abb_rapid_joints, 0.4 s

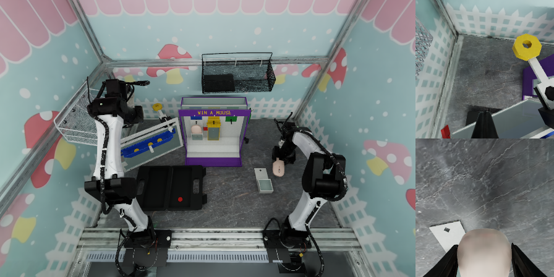R joints -6 108 83 -65 -1 8, 349 -337 80, 1 2 -100, -25 -97 -2, 56. L joints 7 103 128 -77 0 0, 419 357 343, 61 8 -78, 13 -99 -1, 0. Camera -126 37 881, 62 1 -78, 0 -100 -1
T_ROB_R: MoveAbsJ [-5.6,107.5,83.0,-64.8,-1.0,8.5], vmax, fine, tool0;
T_ROB_R: g_MoveTo 56.3;
T_ROB_L: MoveAbsJ [6.5,102.8,128.4,-77.2,-0.2,0.3], vmax, fine, tool0;
T_ROB_L: g_MoveTo 0.0;

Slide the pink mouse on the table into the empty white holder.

T_ROB_R: MoveAbsJ [3.5,115.6,91.5,-63.8,-0.9,6.6], vmax, fine, tool0;
T_ROB_R: g_MoveTo 42.0;
